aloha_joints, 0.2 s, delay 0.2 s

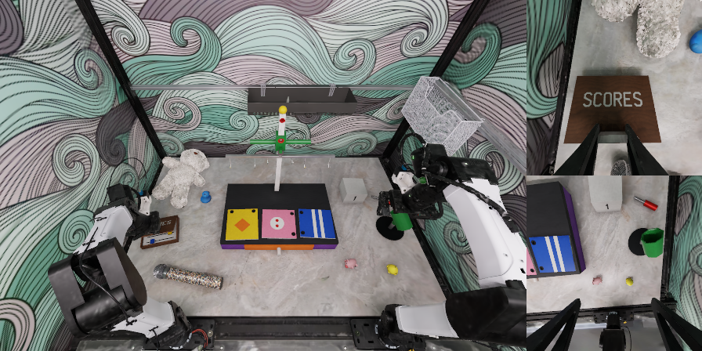R joints -8 84 90 -85 -1 -2, 273 -334 234, 19 -2 -98, -9 -100 0, 97. L joints 29 90 60 -41 6 16, 304 453 84, 32 7 -94, 22 -98 0, 34. Camera -55 59 792, 65 0 -76, 0 -100 0
[0.513, 1.573, 1.047, -0.723, 0.098, 0.273, 0.35, -0.132, 1.469, 1.572, -1.489, -0.010, -0.028, 1.00]

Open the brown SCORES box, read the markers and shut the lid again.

[0.462, 1.844, 1.517, -1.142, 0.033, 0.228, 0.33, -0.132, 1.469, 1.572, -1.489, -0.010, -0.028, 1.00]
